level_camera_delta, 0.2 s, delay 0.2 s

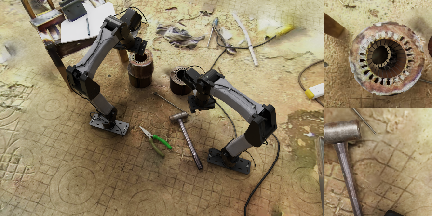R 168 948 566, 3 99 12, 98 -5 21, 59. L -133 833 824, 12 89 43, 95 1 -30, 92. Camera 1135, 0 86 52, 100 0 0

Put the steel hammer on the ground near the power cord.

R459538485490492501499
